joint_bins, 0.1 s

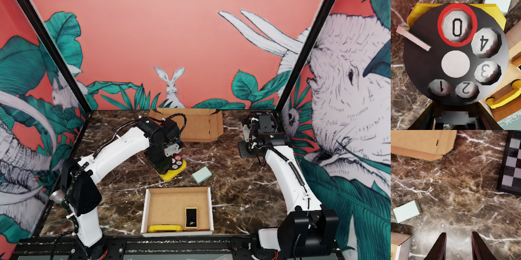R joints 4 77 71 -54 -3 -5, 330 -270 192, 49 8 -87, 18 -98 1, 29. L joints -41 108 102 -83 -1 7, 268 75 151, 0 0 -100, -74 -67 -1, 53. Camera -126 -58 870, 64 -1 -77, -1 -100 0

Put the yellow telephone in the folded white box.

128 128 128 128 128 128 75 122 123 121 128 128 108 80
